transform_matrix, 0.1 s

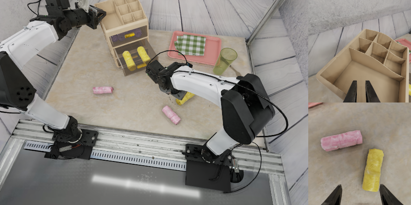R 270 -145 96, 45 -33 -83, -53 -85 5, 60. L 486 230 291, 82 -45 -35, -48 -88 -2, 13. Camera -102 -77 708, 42 6 -91, 14 -99 0
right matrix: 0.722 -0.525 0.451 0.270 -0.415 -0.849 -0.326 -0.145 0.554 0.049 -0.831 0.096; gripper: 0.060
left matrix: 0.296 -0.482 0.825 0.486 -0.185 -0.876 -0.445 0.230 0.937 -0.020 -0.349 0.291; gripper: 0.013

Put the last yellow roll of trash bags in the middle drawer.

right matrix: 0.557 -0.717 0.419 0.260 -0.561 -0.697 -0.447 -0.189 0.612 0.014 -0.791 0.073
left matrix: 0.355 -0.467 0.810 0.485 -0.179 -0.884 -0.431 0.232 0.918 0.008 -0.397 0.271; gripper: 0.012
